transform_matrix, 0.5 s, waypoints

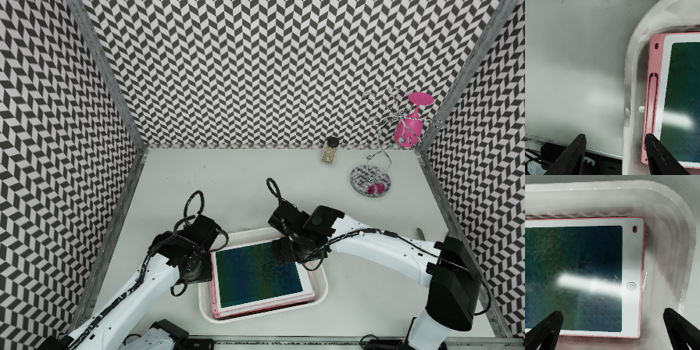R 226 -13 109, 21 10 -97, 20 -98 -6, 92. L 171 262 108, 19 14 -97, 18 -98 -10, 51. Camera -120 75 882, 63 0 -77, 1 -100 0
right matrix: 0.957 0.201 0.209 0.226 0.183 -0.978 0.101 -0.013 0.225 -0.058 -0.973 0.109; gripper: 0.092
left matrix: 0.964 0.182 0.193 0.171 0.157 -0.978 0.138 0.262 0.214 -0.103 -0.971 0.108; gripper: 0.051

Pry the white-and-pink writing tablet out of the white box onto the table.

right matrix: 0.969 0.198 0.150 0.224 0.188 -0.979 0.078 -0.016 0.162 -0.048 -0.986 0.105
left matrix: 0.971 0.193 0.141 0.168 0.173 -0.975 0.140 0.263 0.165 -0.112 -0.980 0.108; gripper: 0.050
